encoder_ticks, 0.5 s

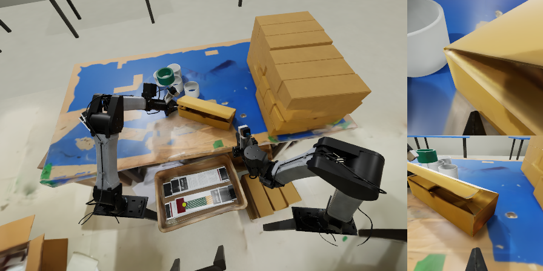R joints 60 112 37 59 39 9, 312 -78 92, 92 32 -22, 33 -94 1, 0. L joints -5 138 91 -4 49 39, 529 224 16, 34 -78 -52, -90 -43 6, 0. Camera -77 12 739, 51 8 -86, 7 -100 -5
2729,3318,2464,2715,2496,2155,0,1988,3620,3083,2000,2602,2490,0

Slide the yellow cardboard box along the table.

2729,3318,2464,2713,2496,2155,0,1926,3527,2927,2121,2630,2476,0
